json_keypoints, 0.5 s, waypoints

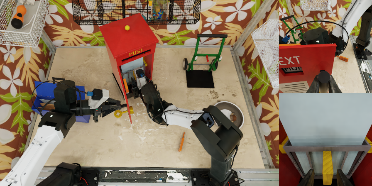R 433 41 145, 88 41 -23, 42 -91 0, 37. L 246 103 258, 17 -96 -21, -98 -17 0, 17. Camera -5 10 855, 45 2 -89, 1 -100 -2
{"right": {"points": [327.0, -8.1, 172.2, 421.1, 66.8, 144.8, 444.9, 15.5, 144.9]}, "left": {"points": [225.6, 219.0, 283.5, 228.0, 100.3, 258.3, 264.0, 106.6, 258.3]}}

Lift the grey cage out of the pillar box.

{"right": {"points": [334.5, -9.4, 179.5, 427.6, 66.3, 151.7, 451.7, 16.5, 151.7]}, "left": {"points": [225.1, 218.8, 283.8, 231.0, 100.7, 258.3, 261.0, 106.2, 258.3]}}
